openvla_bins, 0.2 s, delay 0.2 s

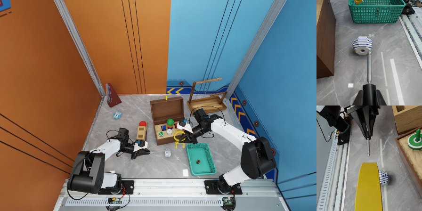R 132 210 773, -80 53 28, 3 -43 90, 10. L -68 290 808, 89 32 32, -3 74 -67, 15. Camera 879, -1 -65 -76

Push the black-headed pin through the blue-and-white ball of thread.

114 142 129 129 125 126 0 128 134 135 128 128 127 0
